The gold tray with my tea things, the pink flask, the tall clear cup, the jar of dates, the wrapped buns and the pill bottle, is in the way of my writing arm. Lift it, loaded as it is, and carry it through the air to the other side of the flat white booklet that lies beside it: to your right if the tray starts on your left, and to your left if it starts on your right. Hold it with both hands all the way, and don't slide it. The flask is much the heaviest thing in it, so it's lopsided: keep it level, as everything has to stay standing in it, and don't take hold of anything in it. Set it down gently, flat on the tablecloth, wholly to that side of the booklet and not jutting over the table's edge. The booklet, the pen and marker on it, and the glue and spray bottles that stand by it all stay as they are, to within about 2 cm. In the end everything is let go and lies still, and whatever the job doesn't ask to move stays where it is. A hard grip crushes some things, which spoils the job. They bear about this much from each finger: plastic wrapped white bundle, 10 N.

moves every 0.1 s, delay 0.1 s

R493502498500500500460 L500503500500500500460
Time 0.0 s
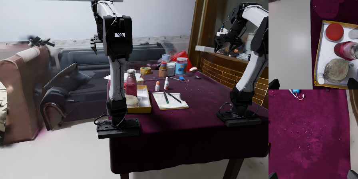C524 R639538485495589545599500513095 L462537461493588546599500514095

R485504496501501501460 L501507499501501500460
R470508491502502501460 L501514498502501499460
R459508487504504502478 L502518497503502499479
R450508484506506502487 L502519498505503499488
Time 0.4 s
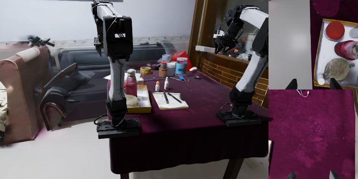C524 R630542483492590543599500517036 L462542460494589545599499514036

R447510485507510503500 L502521500507504499500
R446512487507512503500 L502523501507504499500
R447513490507515504500 L502523502508504500500
R448513492508516504500 L502521504508505500500
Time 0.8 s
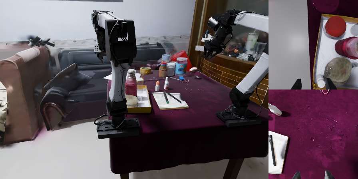C524 R611547476490589545598501520034 L463550458497588547599497512035

R448514493508517505500 L501521505509505500500
R447516494508517504500 L501521506509505499500
R446518494508517504500 L501522506509505499500
R446518494508516505500 L501522507509505499500
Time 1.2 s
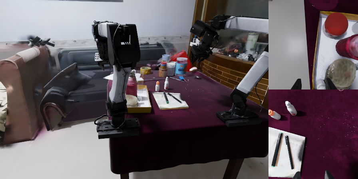C524 R588554469491587549599502515034 L463561457500586551599495509035

R445518494509515505500 L501522507509505500500
R445518495509515506500 L501521507509505500500
R443517495509513506500 L501521508509505500500
R441515496510512507500 L501521509509505500500
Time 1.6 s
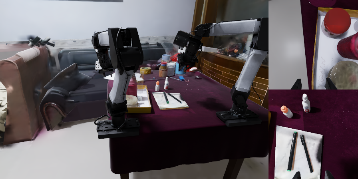C524 R569564464495585552600501509034 L464571457502584555600493506035

R440514496510511508500 L501521509508505500500
R440517495508510507500 L500521509507504500500
R441520495507509505500 L499520509507503500500
R443524496506507504500 L499521510506502501500
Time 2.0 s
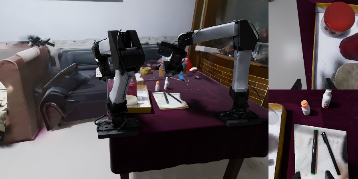C524 R551571460494583556600504504034 L464579458505582557600492503035

R446529496505506503500 L499523510505502501500
R455532499505505502500 L499522510504502500500
R462533501505504502500 L499521510504502500500
R475529504505504502500 L500515510504502500500
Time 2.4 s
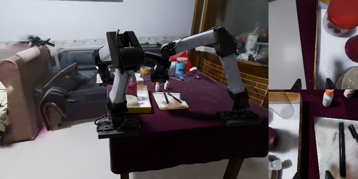C524 R532585458495582557600505501034 L464589459505581558600492503035

R483524506505503502500 L501511509504502501500
R489514507505503502500 L501506508503502500500
R494509507505502501500 L501504506
R498505506504502500500 L502502504
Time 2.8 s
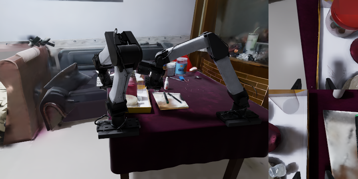C524 R528592458494582557600508501034 L463591461504580560600493502035

R501503505504502499500 L503502502
R504503505504502498500 L503502501
R505503505504502497500 L504502500
R505504505504502497500 L504502500
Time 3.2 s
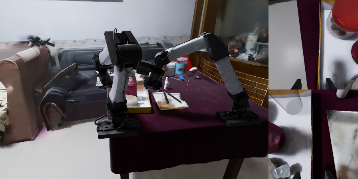C524 R526592458491581558599510500034 L463591461504580560600494502035

R506504505503502496500 L504502500
R506504504503502497500 L503501500
R505503502502502497500 L502501500
R503500501
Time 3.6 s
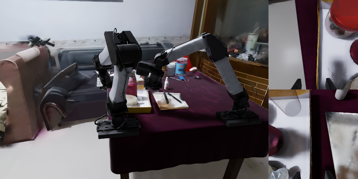C524 R527593459494580560600509499034 L463592461505580560600492501035

R502500500
hold
R499498499
R498497499
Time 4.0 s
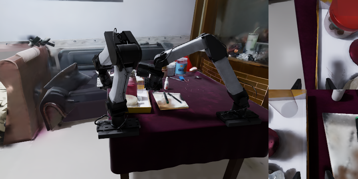C524 R528594460496579561600507498034 L463592461505579560600492501035

R497497500
R497497500
R497498499
R499500499
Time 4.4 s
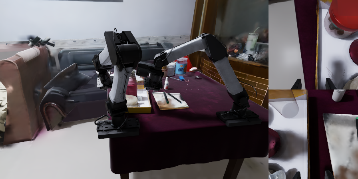C524 R527593460495579561600507498034 L463592461505579560600492501035

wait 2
R500509505500498500500 L502508504500499500500
R500517511 L504516509
R500529520 L504526517
R498537526 L500530524501496501500
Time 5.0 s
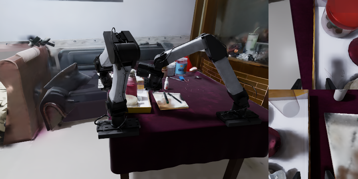C524 R527595460494579561600507500034 L466596462508580559600491499035

R494538530499498500487 L498527528503495502487
R491536527499498500487 L498521530505494503487
R490528519498497501491 L495512528506494503491
R491521514498497502500 L493507525506495503500
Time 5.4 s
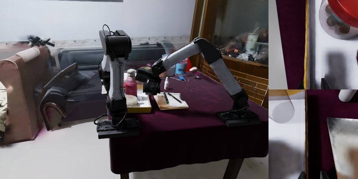C524 R527607469497579561600505499021 L469608469509582557600491498021

R492513510498497502500 L491503519505495502500
R494509509499498502500 L493501514504496502500
R496507506 L494498510503496502500
R497506505 L494497507502496501500
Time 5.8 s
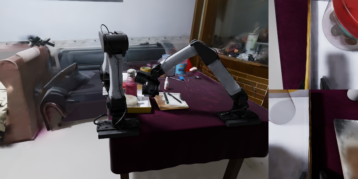C524 R525610471495579561600506501020 L468610472507580560600492499020

R498504504 L494497505501496501500
R498503504 L495498503501497501500
R499503504 L495498503501497501500
R499503504 L495498503501497501500
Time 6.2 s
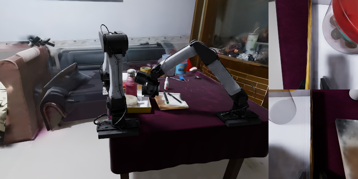C524 R525610471495579561600506501020 L468610473506579560600492500020

R499503503 L496499502
R500503501 L497499502
R500503499 L498500501
R500502498
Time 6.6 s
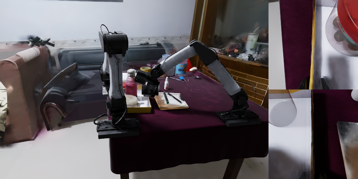C524 R524610472494579561600507501020 L467610473504579561600493502020

R501502499
R502502499
R502501499
R502501499
R502501499
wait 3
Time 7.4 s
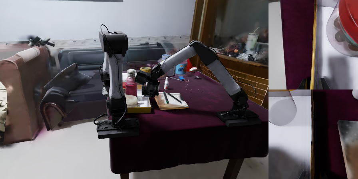C524 R525611472494580560600507501020 L467610474504579561600493503020

hold
hold
R500499500500500500480 L500499501500500500480
R500499500500500501480 L500499501500500500480
R499499500500500501494 L500499501500500500494
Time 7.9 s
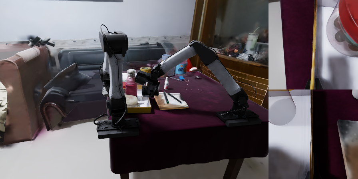C524 R525611472494580560600507501004 L467610474504579561600493502004

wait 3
R487487500501499506498 L505492506502502497499
R475474500503498512498 L512485511505505495499
R467463500503498516498 L516477514507507494499
R461452502504498520498 L520470516509508493499
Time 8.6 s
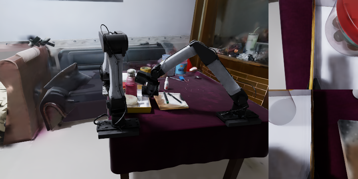C524 R524611472493580560600508501002 L467609474505580560600493501002

R462444502504498519498 L520462515509508492499
R464437501504498518498 L520455514510507492499
R466431501505498518498 L521450514510507491499
R467429500505497517498 L522449512510507491499
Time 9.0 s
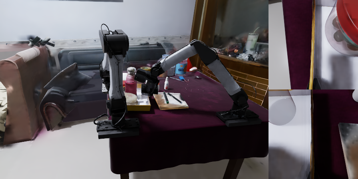C524 R524607473493580560600509500002 L466605474504580560600495501002

R468434499505497517498 L523454512510508491499
R468439499504497517498 L523458512510508491499
R468447499504497517498 L523466512510507491499
R468452499504497517498 L523471512509507491499
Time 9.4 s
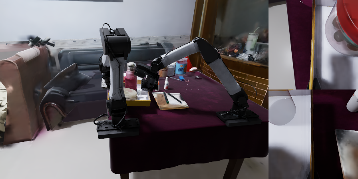C524 R523601473493580560600509500002 L466598475503580560600495501002

R468455499504497517498 L523474511510508491499
R467455499505497517498 L523474512510508491499
R467455499505497517498 L523474513510508491499
R467455500505497517498 L523474513510508491499
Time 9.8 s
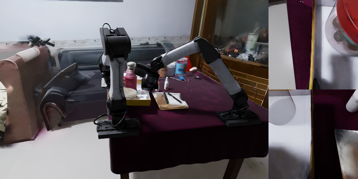C524 R524600473493580559600509500002 L466598474504580560600495501002

R467455500505498517498 L523474513511508491499
R467455500505498517498 L523474513511508491499
R467455500505498517498 L523474513511508491499
R467456500505498518498 L522474513511508492499
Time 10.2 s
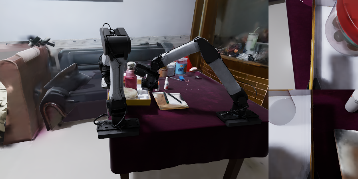C524 R524600472493581559600508500002 L467598474504580559600494501002

R466457500506497518498 L522473514511508492499
R466457500506498518498 L522473514511508492499
R474443502506498517498 L523458514511506493499
R483430504506499515498 L524443515511505494499
R503415508507499511498 L530425516511503496499
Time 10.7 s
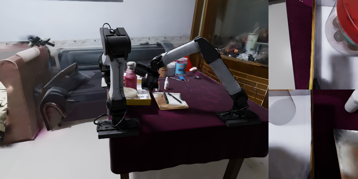C524 R524598472493581559600508500002 L467596474504581559600494501002

R521408511507500507498 L535415517512501497499
R540418513507500505498 L548424516511499497499
R553434512507500503498 L555438514510497497499
R561456511505500504498 L565460513508497496499
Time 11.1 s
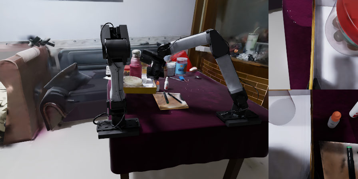C524 R537579475494579562600509499002 L480577478505578562600495499002

R562469513505499504498 L567472514508496496499
R560476515505497505498 L568477515508495496499
R560477518506497505498 L568478519509494496499
R560476521507497506498 L568476521509494496499
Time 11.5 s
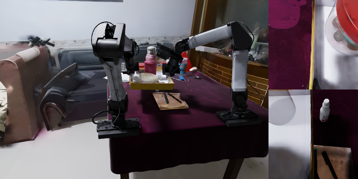C524 R561577476495580560600507498002 L503576479506580560600493499002

R559475522508498506498 L569475521510494496499
R559474522509497506498 L569474521510494496499
R559474522509497506498 L568475520510494496499
R558474522510497506498 L568475519510494496499
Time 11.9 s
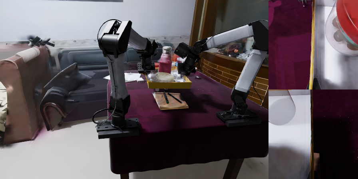C524 R582577479495580560600507498002 L525576482506580560600493499002

R558474523510497505498 L567475519509494496499
R558474524511496505498 L566475518509494496499
R558474525511496505498 L566475518509494496499
R559474525512495504498 L566475517509494496499
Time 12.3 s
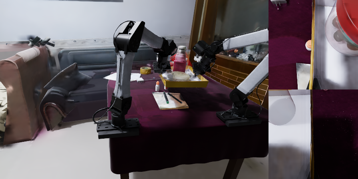C524 R609577483496580560600507498002 L552576486507579561600493499002

R559474525512495503498 L565475516509494497499
R560477525512494503498 L565477516509493497499
R561481525512494502498 L564480515509493497499
R556491524512493501498 L559490514509493497499
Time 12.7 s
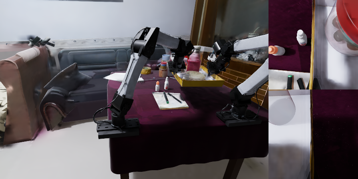C524 R630577486496580560600507497002 L573576489507579560600492498002

R552500524512493501498 L554498513509493497499
R541512524512492501498 L542508513509492497499
R535517524512492501498 L536513513509493497499
R523517523513493501498 L524513513510493497499
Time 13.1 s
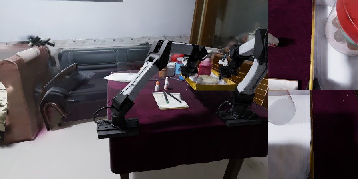C524 R650588488495581558600507498002 L593587491507580559600493499002

R516514524514494500498 L517510515511493497499
R507507525515495500498 L508503516512494497499
R504501526515495499498 L506499518513495496499
R502495526516496498498 L505496518513495495499
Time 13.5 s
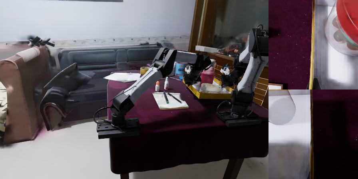C524 R654601487493582557600509499002 L597599490504581558600495500002

R502494525515496498498 L505495518513495495499
R502493524515496498498 L504493517512495495499
R502493524514496498498 L505493517512495495499
R502492523513496498498 L506493516511496494499
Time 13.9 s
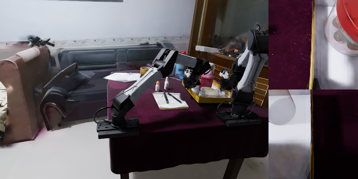C524 R654607488493581559600509500002 L597605490504580560600495500002

R502491523513497498498 L506492516511496494499
R502490521512497498498 L506492515510496494499
R502490520512497499498 L506492513510496495499
R501490517510497499498 L504493512509497496499
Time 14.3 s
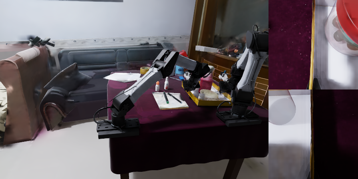C524 R654610488493580559600509500002 L597608490504580560600495501002

R500492513508497500498 L502495510507497497499
R499495510506498501498 L500499508506497498499
R497499507505498501498 L499502505504498500499
R497502504503498502498 L498506504503498501499
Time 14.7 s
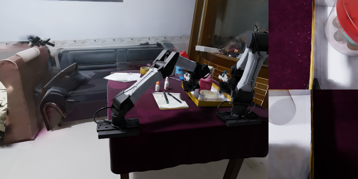C524 R654611489493580560600508501002 L597610491504579561600494501002

R496505501502498502498 L496510502502498502499
R496505501502498502498 L496510502502498502499
R496505501502498502498 L496510502502498502499
R496505501502498502498 L495510503502498502499
R496505501501498503498 L495510503502498502499
R496505501501498503498 L495509502502498502499
R496505501501498502498 L496509502502498502499
R496505501501498502498 L496509502
R496505501501498502498 L496509502
R499494508505498502521 L495507497500501503522
R501484515508498501521 L495504492497503505522
R501482512508498501515 L495500490497504505515
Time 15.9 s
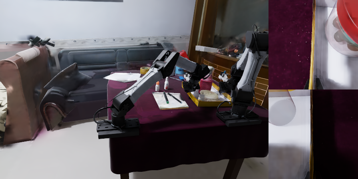C524 R654611489493579561600508501014 L597611491504579562600493502015

R501478511508498501500 L496492489497504504500
R502468506508499501500 L496482486497503504500
R501460501507498501500 L496472482497503504500
R501449495506498501500 L496456476497503504500
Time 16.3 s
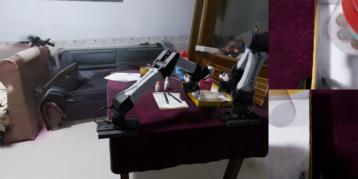C524 R655608489494578562600508500021 L597611490503579562600494502023

R501443490504497501500 L497440471497504503500
R499446484502497502500 L498428473499503501500
R496453477499497503500 L498421477501501499500
R492467474496496505500 L495430483502499499500
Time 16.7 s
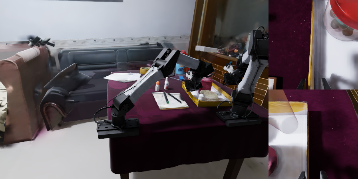C524 R658592486497575566600505499021 L598603484502580560600497501023

R490475475495496505500 L491443486501499500500
R489483481495496505500 L487460489500499502500
R489487487497496504500 L487469491500499502500
R492488494500497503500 L490472493
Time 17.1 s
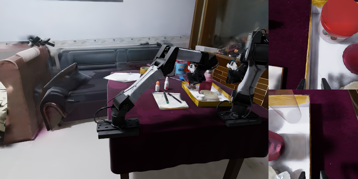C524 R657588478494580560600508499021 L598592481502578562600494504023

R495486500503497502500 L493471493
R497484504505498501500 L494471493
R498483506505498501500 L495471494
R499483507506498501500 L495471494
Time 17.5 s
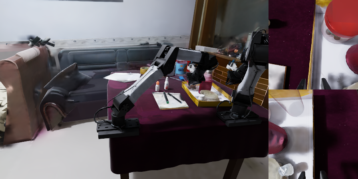C524 R655589475492582557600510500021 L597592481501578562600495505023

R499483507506498500500 L495471494
R499485507506498500500 L497474495
R499490504504499500500 L498481496
R499496502 L498494497
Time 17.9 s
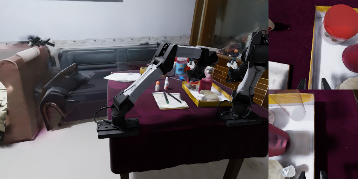C524 R655585477491579560600510501021 L597585480502578563600493505023

L498506498499502503500
L499510499499501503500
L500509500
L500509500
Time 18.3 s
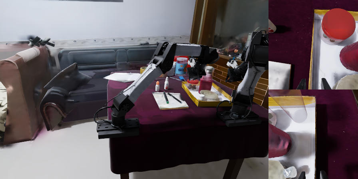C524 R655585477491578561599510502021 L596582480503577563600494503023

L500509500
L500508500
L500508500
L500508500
L500508500
L500507500
L501506500
L501504500
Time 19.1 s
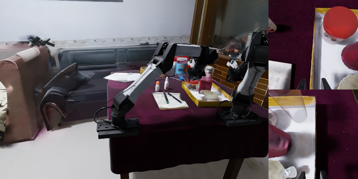C524 R655585477491578561599510502021 L596584480502578563600495503023

hold
hold
hold
hold
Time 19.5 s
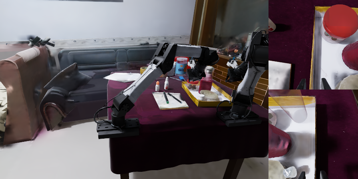C524 R655585477491578561599510502021 L596585480502578563600495503023

hold
hold
hold
hold
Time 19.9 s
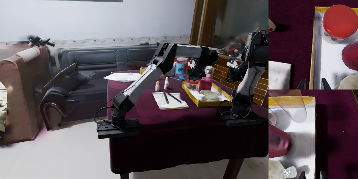C524 R655585477491578561599510502021 L596585480502578563600495503023

hold
hold
hold
hold
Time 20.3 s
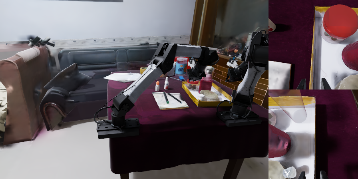C524 R655585477491578561600510502021 L596585480502578563600495503023

hold
hold
hold
hold
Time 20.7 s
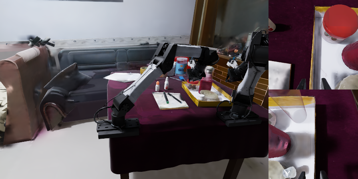C524 R655585477491578561600510502021 L596585480502578563600495503023

done
